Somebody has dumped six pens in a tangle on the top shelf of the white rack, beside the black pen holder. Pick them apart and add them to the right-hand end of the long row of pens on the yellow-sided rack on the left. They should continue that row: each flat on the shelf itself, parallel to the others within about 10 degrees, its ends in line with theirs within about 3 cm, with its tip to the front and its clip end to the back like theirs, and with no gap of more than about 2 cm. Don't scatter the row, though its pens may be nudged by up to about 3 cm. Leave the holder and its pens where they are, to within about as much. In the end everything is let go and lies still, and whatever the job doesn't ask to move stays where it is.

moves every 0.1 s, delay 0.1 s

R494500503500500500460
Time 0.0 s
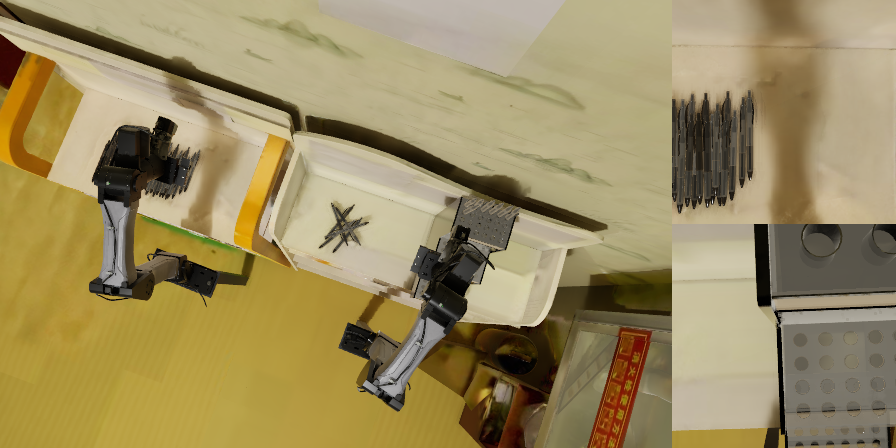C582 R566803275517589543593500464092 L400802335516589543594499467092

R489501506499501501460
R474503515498504502466
R462505522498507504487
R448508529497514505493
R444510531497521506500
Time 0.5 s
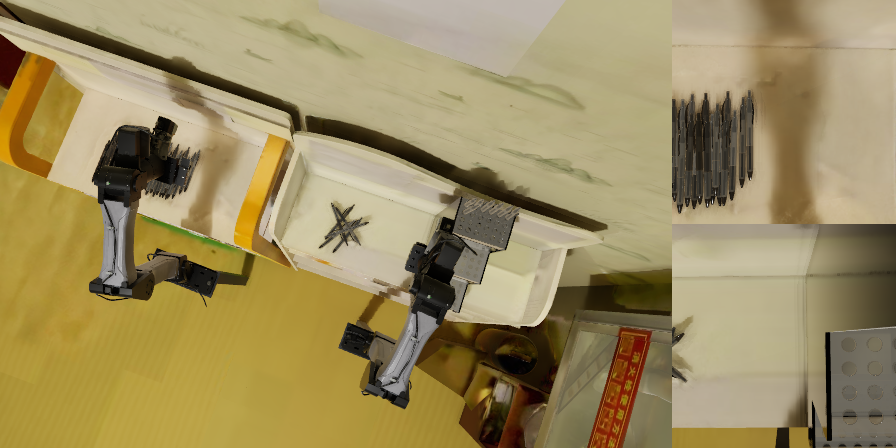C582 R556804280514590541594501466041 L400802335516589543594499467092

R440511529498527505500
R440511526500531504500
R439513519502533502500
R439514515503534501500
R438519508504534500500
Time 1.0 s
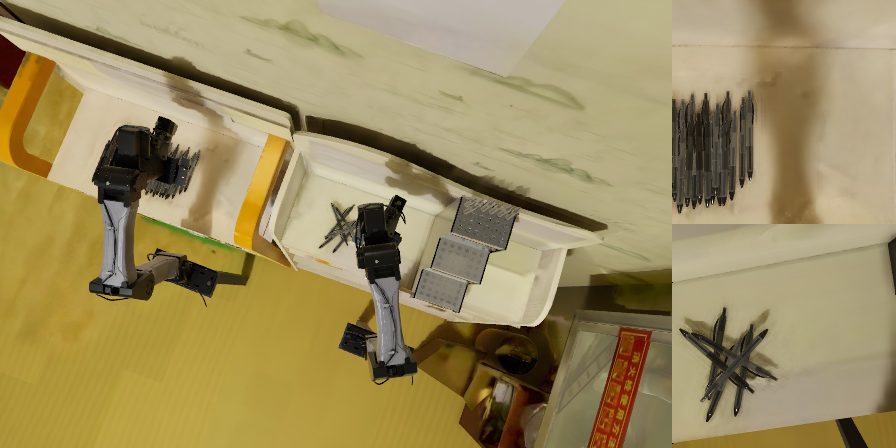C582 R525812293515593534586504450041 L400802335516589543594499467092

R439522503505533499500
R445528496505531497500
R452531493504528496500
R470532491501523494500
R484533490498519494500
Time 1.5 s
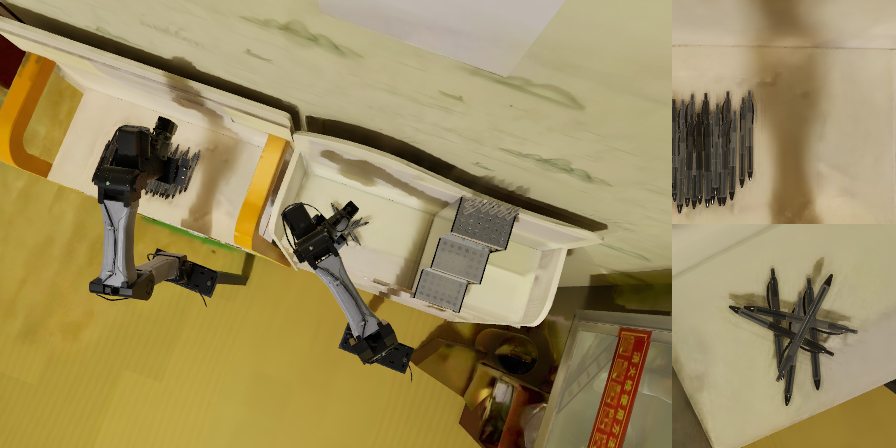C582 R497825294524592530570505428041 L400802335516589543594499467092

R498525491497514494500
R506521491496509493500
R507513493497505494500
R507508494498503494500
R506505496498502495500
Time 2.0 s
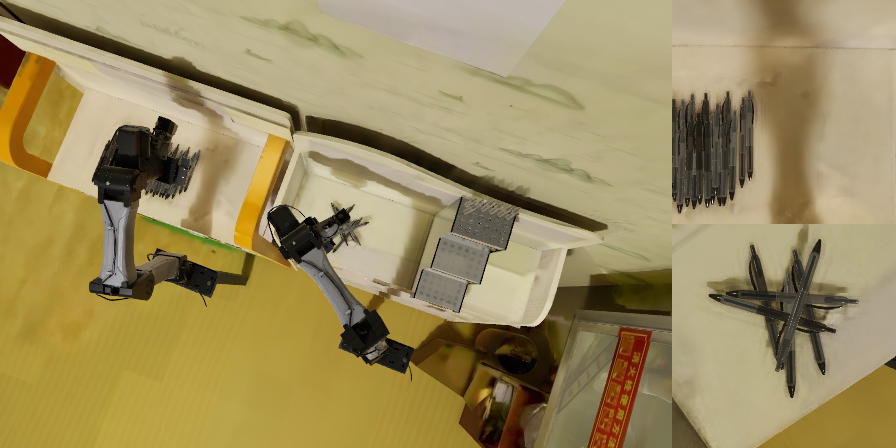C582 R493832292529593524559502420041 L400802335516589543594499467092

R506505496498501494500
R506505496498501494500
R506505496498500494500
R506504496498500494500
R506504496498500494500
R506504495498500494500
R506504495498500494500
R506504496498500494500
R506505495498500494500
R506504495498500494500
R506504496498500494500
R506504496498500494500
R506504496498500494500
R506504496498500494500
R506504495498500494500
R506504496498500494500
R505504495498500495500
